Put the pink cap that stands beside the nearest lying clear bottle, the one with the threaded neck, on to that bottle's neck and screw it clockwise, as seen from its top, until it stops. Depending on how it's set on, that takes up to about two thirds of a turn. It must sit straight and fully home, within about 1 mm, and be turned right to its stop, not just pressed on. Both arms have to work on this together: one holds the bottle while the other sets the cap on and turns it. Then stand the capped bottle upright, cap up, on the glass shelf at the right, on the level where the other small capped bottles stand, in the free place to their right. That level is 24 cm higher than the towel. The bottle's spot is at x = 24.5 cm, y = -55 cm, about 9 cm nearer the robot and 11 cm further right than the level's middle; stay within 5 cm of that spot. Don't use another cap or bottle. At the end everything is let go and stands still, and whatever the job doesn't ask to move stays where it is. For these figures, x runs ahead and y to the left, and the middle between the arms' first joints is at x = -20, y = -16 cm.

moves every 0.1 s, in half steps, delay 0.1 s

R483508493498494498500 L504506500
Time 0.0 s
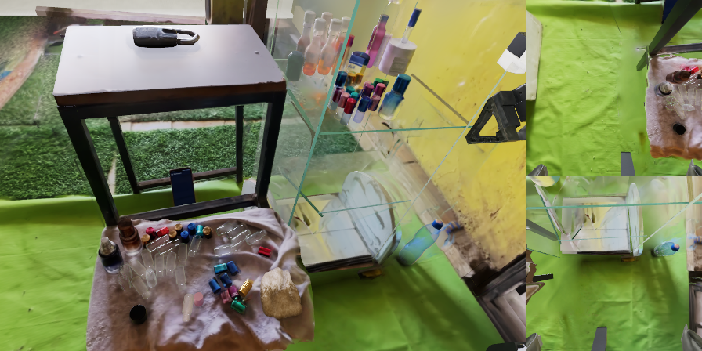C546 R601568341491589545598499520092 L426567297488589544598502522092

R467516489498490496500 L508512497496502500500
R446526481495482494492 L514522497494502499493
R436524476497480494492 L518526496494504501493
R431520474501480494500 L520530494494502501500
R454506482506488495500 L514514495
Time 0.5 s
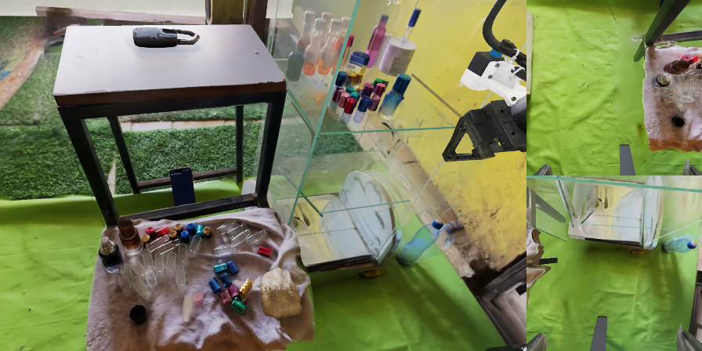C546 R589576337488592537594498535085 L429573296492592538598501519086

R456508482506488495495 L514512495500500502493
R448512481504486496495 L516516495500500502493
R434520476501482494500 L518524494496500500500
R452512484504488496500 L514516495
R452514484504488496494 L512516497500498502494
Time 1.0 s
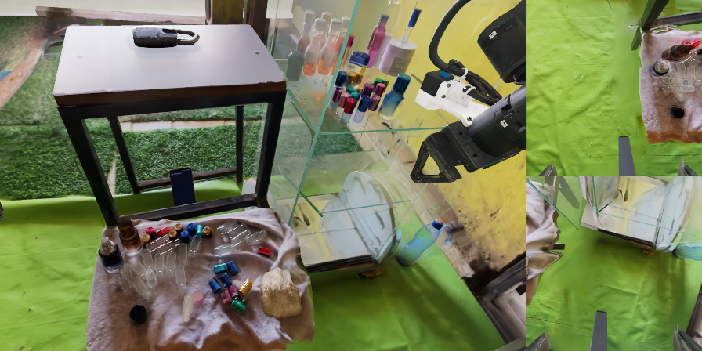C546 R578581332488594533588495547080 L432578295493594534599501517079

R444518485502486496494 L516518497498500502494
R432524478499482494500 L518524494496500500500
R449520489500488496500 L514516497
R449526489498488496494 L512516497500500502493
R441528487497486494494 L516518497500500502493
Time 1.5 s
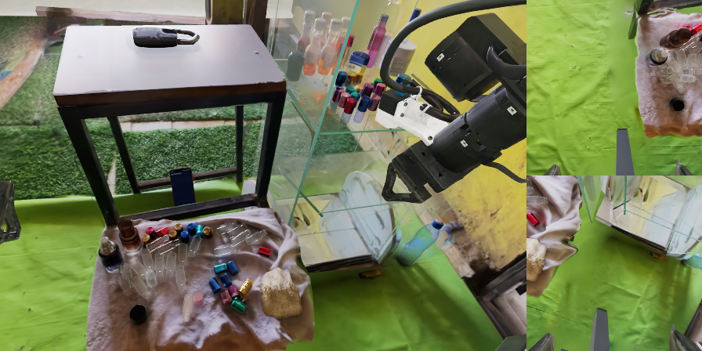C546 R566585328487595529581493558073 L435584294494596529599501514072

R428534480495480494500 L518524494496500500500
R447526489497486494500 L514518495
R447526489497486494494 L512518497498498502494
R439528487500484496494 L514522497498500502494
R426532483497480494500 L518526496498500502500
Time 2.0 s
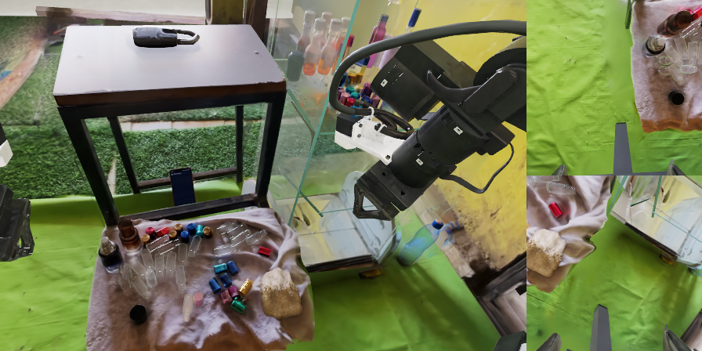C546 R554592324488596524571492569065 L439590293496597524599501512064

R445524487498486496500 L514518497
R443524487498486496494 L514516497500498500493
R433520488500484498494 L514518497498500500493
R420524483498480498500 L518526496496500500500
R433510494500484502500 L514520499
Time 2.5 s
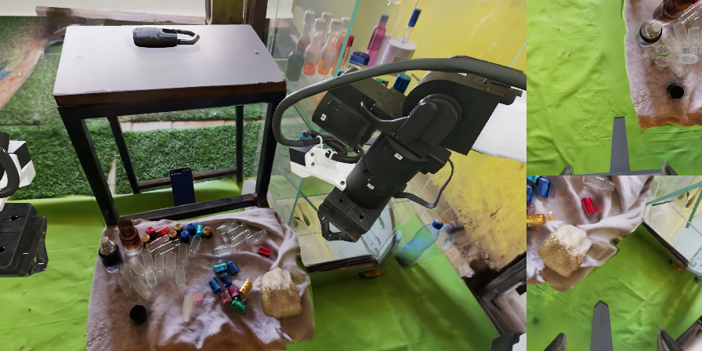C546 R541601318493598516559491581058 L443596291497598519600501509056

R431506494500484504494 L512522499498500500494
R423506491500480504494 L514524499496500500494
R408516482498476502500 L518530498494500501500
R427512486498480502500 L514524501
R427512488498480502495 L512526501496498500494
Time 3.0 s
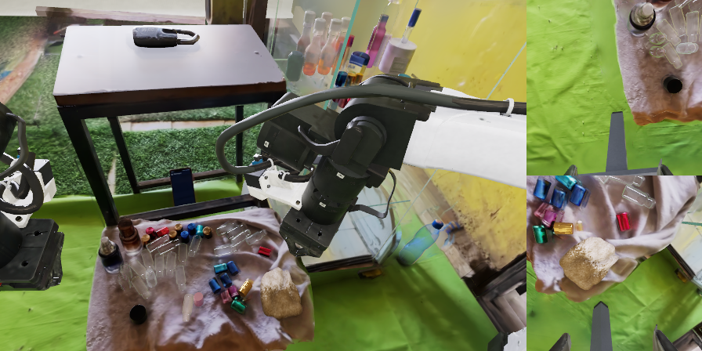C546 R531607315495599513549491587053 L446601290498599515600501507051

R421510487498478504495 L514530499494500501494
R408518480496472502500 L516534499492500501500
R428514482496478502500 L512528499
R430518482494478501494 L510522501496498500500
R426518481494476501494 L510520501496498500500
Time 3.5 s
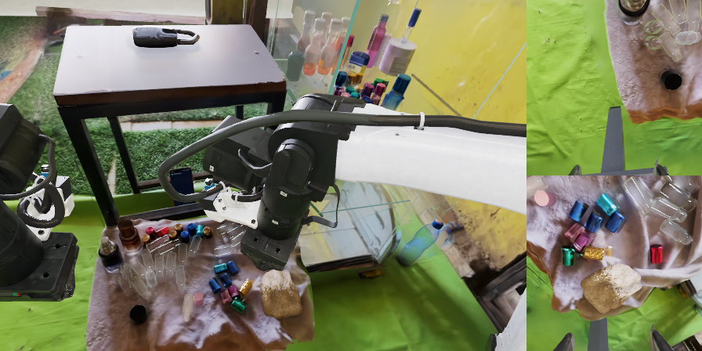C546 R518612311497599510537492593047 L449607289499599510600501505046

R413526476494472501500 L512524501496500500500
R438520479494478501500 L508518501
R442524481494478501495 L506514501498498502494
R438524483492476501495 L504510504500498502494
R432532480492474501500 L504510504
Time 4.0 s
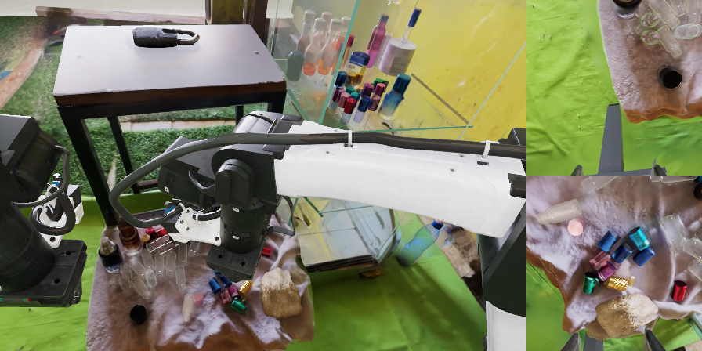C546 R506619309499600506524494597039 L450610289499600507600501504042

R446528481494478499500 L502508502
R456522484494482501500 L500506504
R459516490494484503500 L498504504
R461514489494486503500 L498502504
R467516487496486502500 L498502504
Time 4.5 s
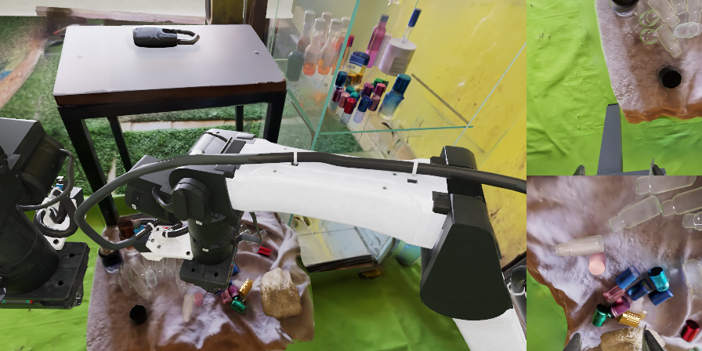C546 R498626307502600503512497599038 L451611289499600507600501504040

R469514487496488502500
R471510489496490504500
R471508491496490504500
R475508492496490502500
R473510490496490502500
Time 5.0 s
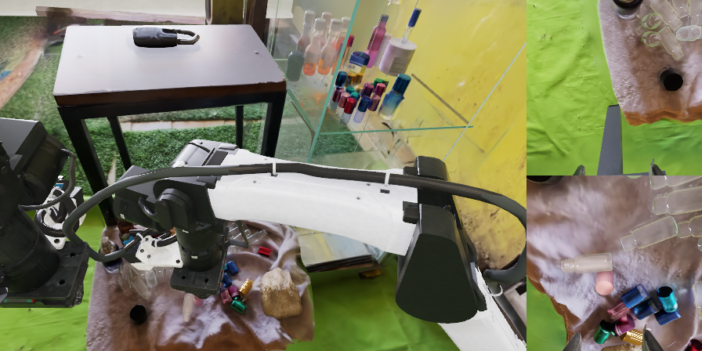C546 R495629306503600502508498600038 L451611289498600507600501505040

R477508490496492502500
R481504490496494504500
R483498491496496504500
R485496493496496504500
R483496493496496504500
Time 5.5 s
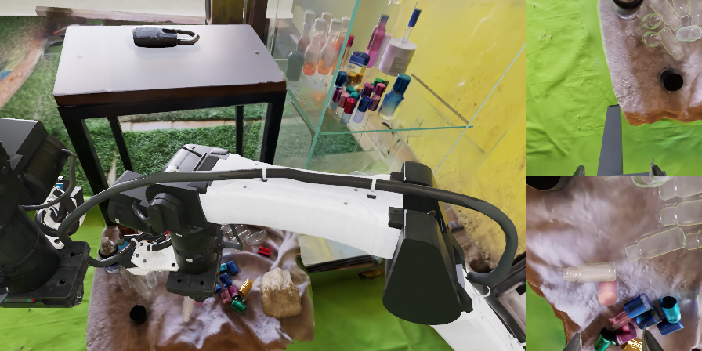C546 R494631305504600501506499600038 L450611289498600507600501505040

R485498493498496504500
R489500493
R493500495
hold
hold
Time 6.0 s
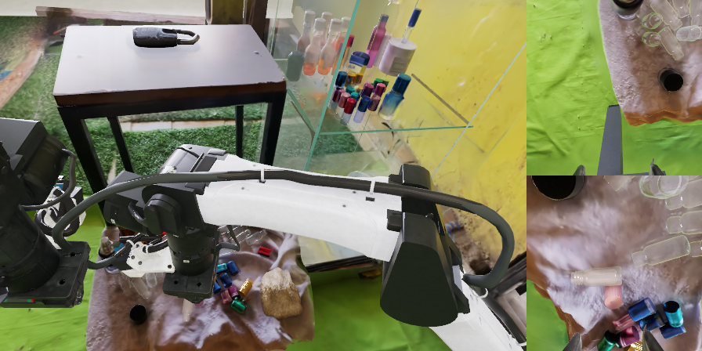C546 R492630304502600500504500600038 L451611289498600507600501505040

hold
hold
R500508502500494500495
R500518502500490500495
R502534502500482500500
R506548499500474498500
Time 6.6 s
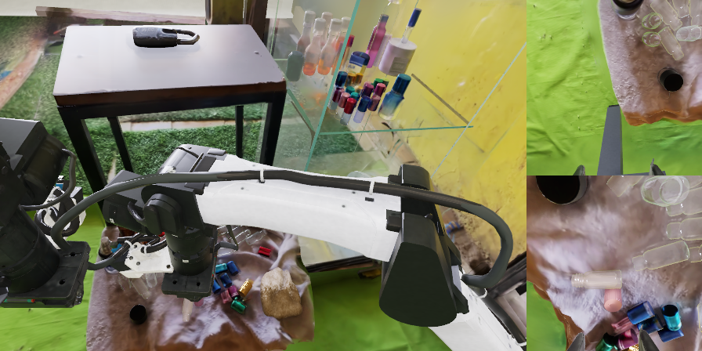C546 R491631304501600500501500600034 L451611289498600508600501505040

R516554497497472494500
R514550497497470494500
R512544499498474496500
R512542499500478496500
R516536499499484494500
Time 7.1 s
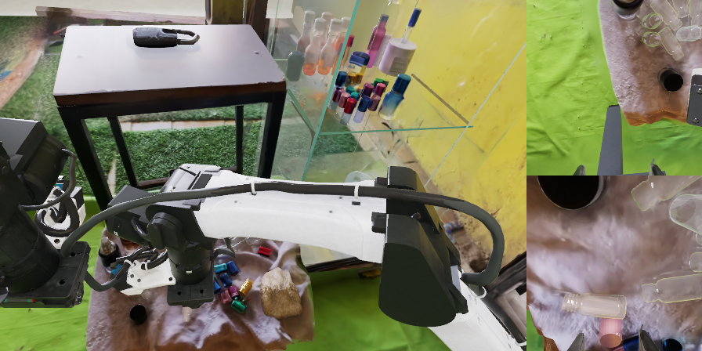C546 R490639304500600500483500599034 L451611289498600508600501505040

R516530499499488494500
R514522499499492494466
R512518499500496496466
R512518499500498496485
R512516499500500496485
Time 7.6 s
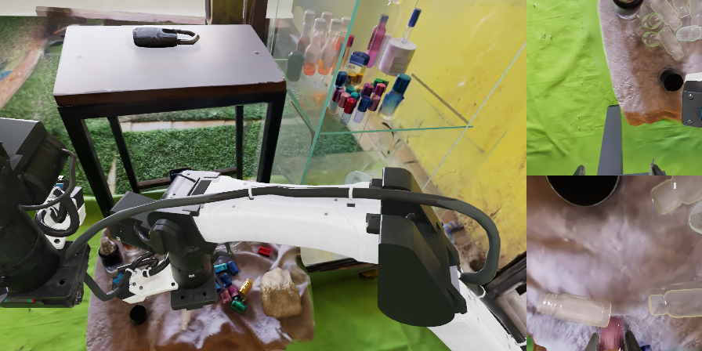C546 R491641304501600500478500598015 L451611289498600508600501505040

R512516499500500496485
R516502499
R518490500
R528464499504496498490
R536440501506492499490
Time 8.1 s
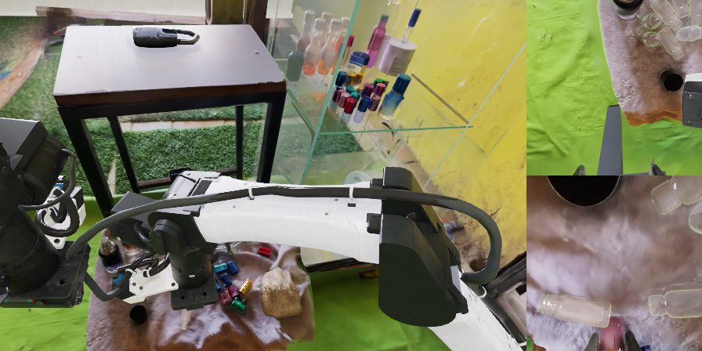C546 R491641304500600500478500597015 L451611289498600508600501505040

R544424502517484507490
R543408506526478516490
R539398509534472525490
R539400507539466527490
R547412504540464525490
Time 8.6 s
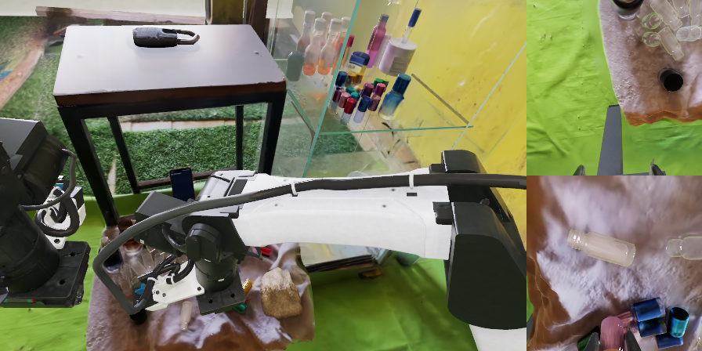C546 R500633303496600509466490594015 L451611289498600508600501505040

R551422504540464521490
R553424505542464520490 L516506505498502498500
R551424507542466520490 L533512511496502498500
R547428508540468519490 L556518517494500499500
R541434506536472517490 L568520522494496499500
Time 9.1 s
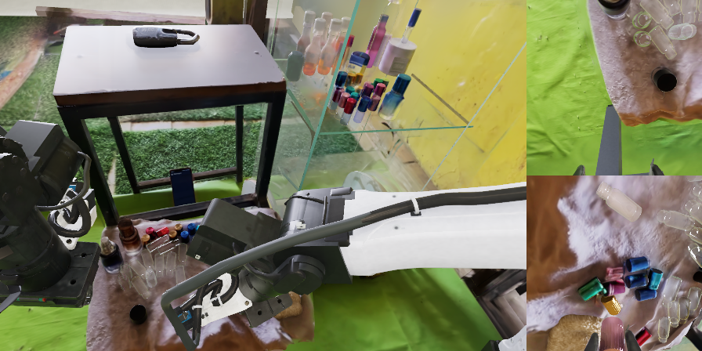C546 R510624302477594527449465578015 L454613290499600505600501502040

R537440507531476515490 L575518527494494499500
R527454506523484510490 L548506526500490498500
R525452506523484512490 L549506532502488498500
R526452504526482516490 L559508535504490498500
R534446503528480516490 L571516536500494498500
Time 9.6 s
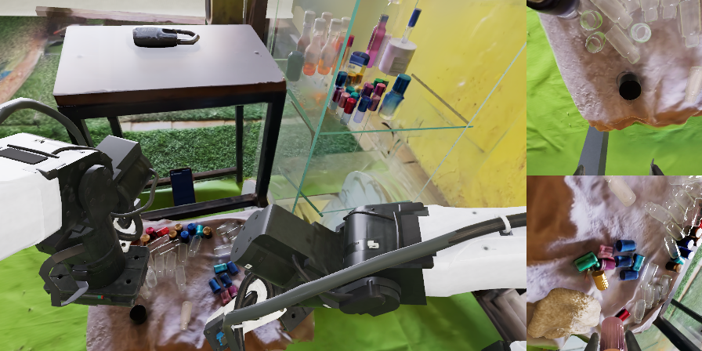C546 R515618302466587536441450564015 L467619292498600499600502500040

R536442503530478517490 L569526534500492498493
R534446503528478518490 L563528534502490496493
R532452501525480514490 L557526529502490496500
R522462502519488508490 L540512523502492496500
R514468505515492507490 L532510521502492496493
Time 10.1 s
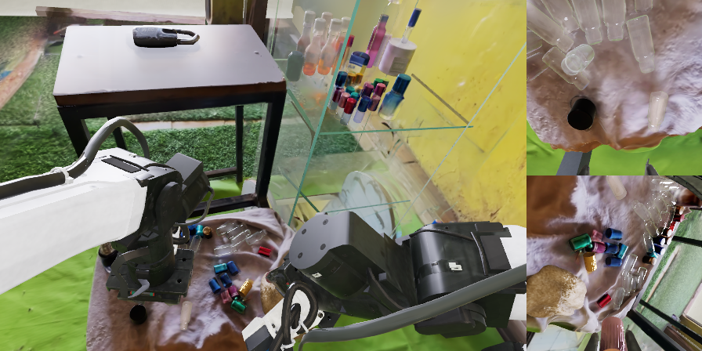C546 R521612301453578541438437547015 L478627296497600496600503499034

R510474505513496507490 L528512524504494496493
R510474505511498509490 L530514521504494496500
R510472505509500509490 L526512518502494496500
R508474503507500509490 L521508514502494496500
R506474503507500509490 L519506512502496496500
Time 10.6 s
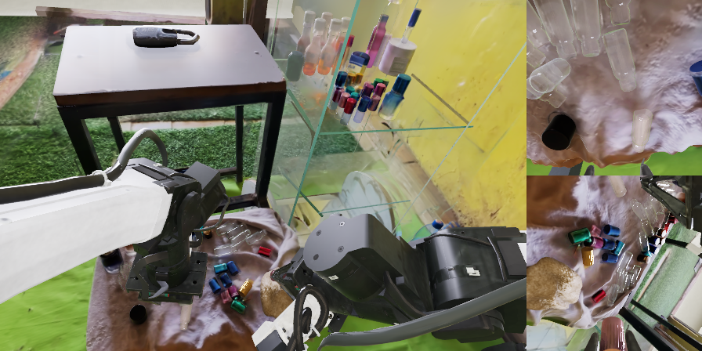C546 R523611301450576542436435541015 L482632298497600497600503500028

R506476503507500507490 L519504512
R509474505507502507490 L519508510
R509474505507502509490 L519508510
R509474505505502510490 L515506509
R506476503505502508490 L511500507
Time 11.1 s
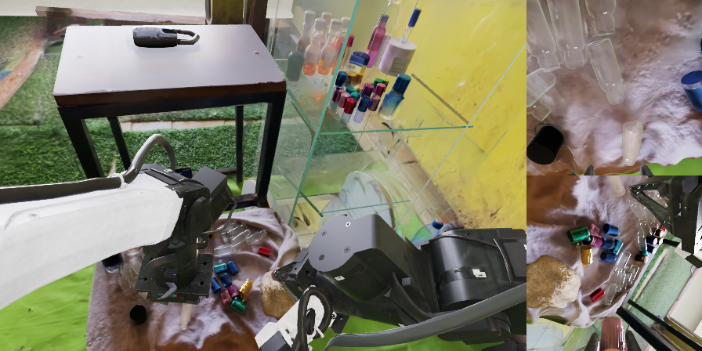C546 R523610301449575543436434539015 L484634299497600497600503500028

R504478504505502508490 L509496507
R505478506505504508490 L509496505
R505478506503504508490 L509496505
R504480504503504508490 L509496505
R502488504 L509496507
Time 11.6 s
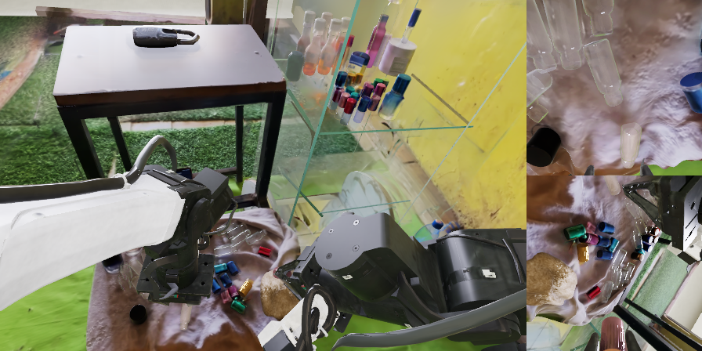C546 R523608301448573544437432538015 L485635299497600497600503501028

R502496502 L507496507
L507494507
L505496506
L502498504
hold
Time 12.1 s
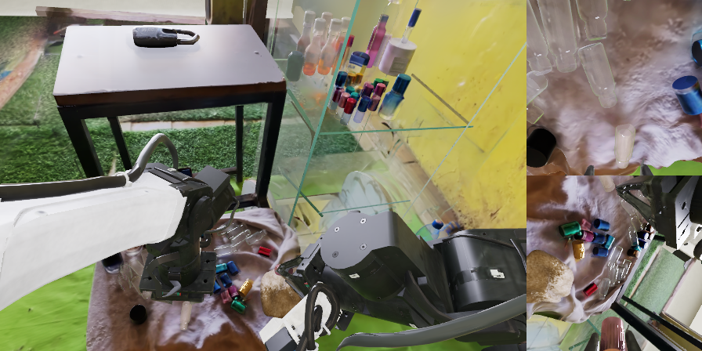C546 R524607302447572545439431538015 L486635300498600497600502502028

hold
L505510493500502500500
L509520485500506500500
L508536479498506500500
L497552470494504503500
